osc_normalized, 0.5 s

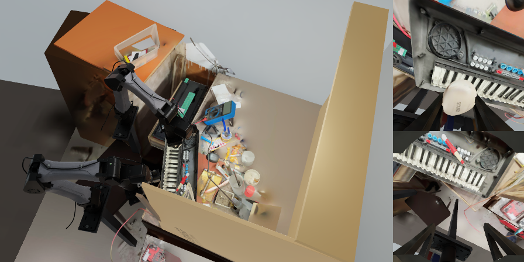R 213 -161 239, 21 12 -97, 50 -87 0, 92. L 290 117 167, 4 2 -100, 43 -90 0, 48. Camera 504 -511 1355, -9 51 -86, 99 17 0

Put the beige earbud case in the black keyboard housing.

[0.000, 0.000, 0.000, 0.000, 0.000, 0.000, -1.00, -0.003, 0.014, -0.159, 0.003, 0.001, -0.001, 0.04]
